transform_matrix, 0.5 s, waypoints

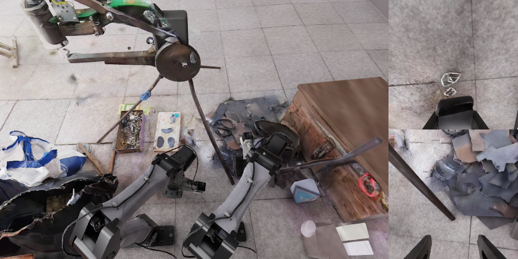R 202 -233 162, 41 9 -91, 4 -100 -8, 56. L 153 24 83, 5 1 -100, -99 16 -5, 36. Camera -108 -50 901, 55 -1 -84, -5 -100 -2
right matrix: 0.910 0.041 0.413 0.202 0.002 -0.996 0.094 -0.233 0.415 -0.085 -0.906 0.162; gripper: 0.056
left matrix: -0.161 -0.986 0.054 0.153 -0.987 0.161 0.006 0.024 -0.015 -0.052 -0.999 0.083; gripper: 0.036

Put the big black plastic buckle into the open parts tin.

right matrix: 0.911 0.039 0.412 0.202 0.001 -0.996 0.092 -0.233 0.413 -0.083 -0.907 0.162; gripper: 0.055
left matrix: -0.169 -0.983 0.064 0.155 -0.986 0.169 -0.010 0.022 -0.001 -0.065 -0.998 0.125; gripper: 0.033
